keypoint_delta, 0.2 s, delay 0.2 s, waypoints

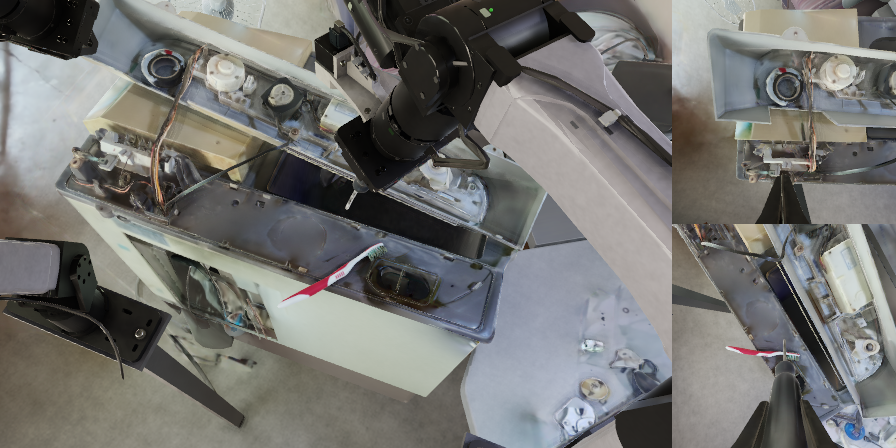R 39 467 308, -23 94 26, 79 2 61, 23. L -297 469 477, 14 89 43, 95 0 -32, 0. Camera 705, 0 89 45, 100 0 0

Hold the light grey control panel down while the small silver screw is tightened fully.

R429534506494488531489497500 L502480487510492513511492514
